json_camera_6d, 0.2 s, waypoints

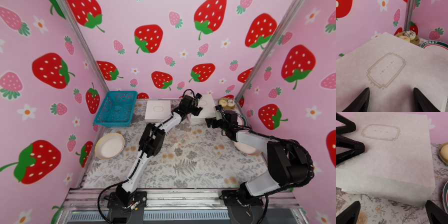R 317 44 850, -19 -28 94, 97 -19 14, 94. L 222 -44 882, 70 -22 68, 65 59 -48, 64. Camera 798, 0 -64 -77
{"right": {"position": [0.317, 0.044, 0.850], "rotation": [-0.134, -0.941, -0.312, 0.972, -0.186, 0.145], "gripper": 0.094}, "left": {"position": [0.222, -0.044, 0.882], "rotation": [0.290, -0.779, -0.557, 0.651, 0.587, -0.482], "gripper": 0.064}}

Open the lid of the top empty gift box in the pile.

{"right": {"position": [0.322, 0.038, 0.859], "rotation": [-0.125, -0.945, -0.303, 0.977, -0.170, 0.126], "gripper": 0.095}, "left": {"position": [0.221, -0.035, 0.889], "rotation": [0.314, -0.789, -0.529, 0.651, 0.584, -0.485], "gripper": 0.064}}
